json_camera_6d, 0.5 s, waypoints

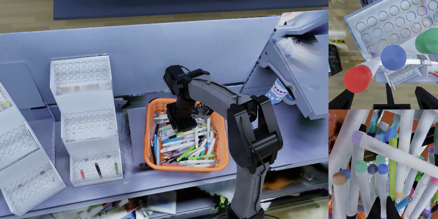R 44 66 960, -13 57 81, 38 78 -49, 10. L -467 60 608, -16 10 98, 98 -13 17, 92. Camera 893, 9 -52 -85
{"right": {"position": [0.044, 0.066, 0.960], "rotation": [0.914, -0.248, 0.320, 0.384, 0.782, -0.491], "gripper": 0.010}, "left": {"position": [-0.467, 0.060, 0.608], "rotation": [-0.142, -0.987, 0.079, 0.977, -0.127, 0.170], "gripper": 0.092}}

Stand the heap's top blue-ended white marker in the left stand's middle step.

{"right": {"position": [0.051, 0.027, 0.881], "rotation": [0.871, -0.356, 0.338, 0.481, 0.760, -0.437], "gripper": 0.000}, "left": {"position": [-0.466, 0.060, 0.608], "rotation": [-0.142, -0.987, 0.079, 0.977, -0.127, 0.170], "gripper": 0.092}}
